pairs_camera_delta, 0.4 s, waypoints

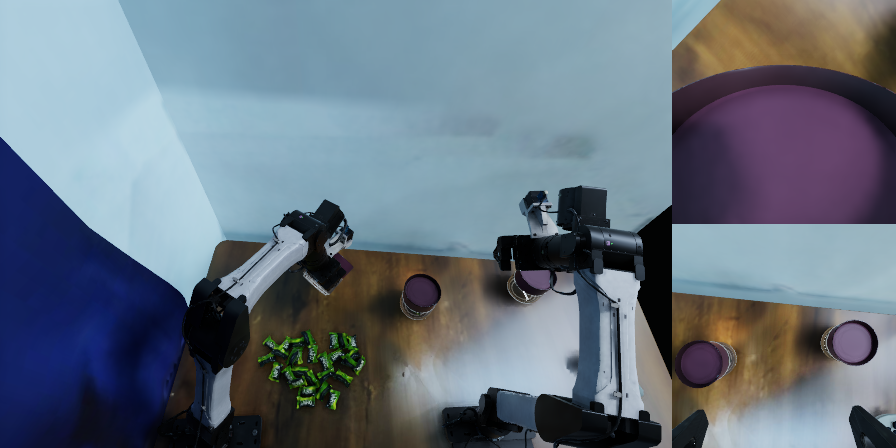R 383 61 759, -2 11 99, 100 -3 2, 95. L -34 130 938, 13 49 86, 71 56 -43, 80. Camera 959, 0 -57 -82

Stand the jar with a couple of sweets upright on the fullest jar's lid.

R: position x=+0 y=+0 z=+0 | L: position x=+145 y=-33 z=-68 rotation rx=+18.6 ry=+26.4 rz=-7.1 grip=-41
